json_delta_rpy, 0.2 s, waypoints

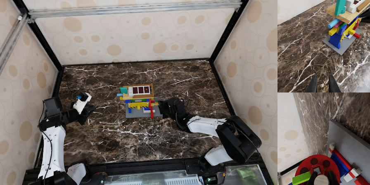R 343 -111 86, 77 36 -53, -57 -1 -82, 15. L 278 253 201, 57 -63 -53, -74 -67 0, 19. Camera -113 46 927, 54 -4 -84, -7 -100 0

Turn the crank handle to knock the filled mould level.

{"right": {"position": {"x": 22.7, "y": 8.4, "z": 20.0}, "rotation": {"roll": 2.6, "pitch": -5.0, "yaw": 0.2}, "grip": 0.14}, "left": {"position": {"x": 0.5, "y": -0.2, "z": 0.6}, "rotation": {"roll": -0.1, "pitch": -0.4, "yaw": -0.4}}}
